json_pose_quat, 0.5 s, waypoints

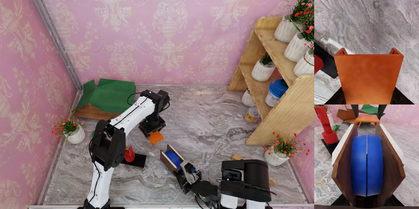R 178 -29 45, 75 60 -28, 62 -78 0, 44. L 335 95 102, -4 3 -100, 61 -79 -5, 62. Camera -117 69 891, 62 0 -78, 0 -100 0
{"right": {"position": [0.178, -0.029, 0.045], "rotation": [0.199, -0.755, -0.264, -0.566], "gripper": 0.044}, "left": {"position": [0.335, 0.095, 0.102], "rotation": [0.019, -0.947, -0.321, 0.016], "gripper": 0.062}}

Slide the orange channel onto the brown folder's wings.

{"right": {"position": [0.178, -0.030, 0.043], "rotation": [0.196, -0.759, -0.267, -0.560], "gripper": 0.039}, "left": {"position": [0.315, 0.083, 0.123], "rotation": [0.005, -0.946, -0.325, 0.006], "gripper": 0.052}}
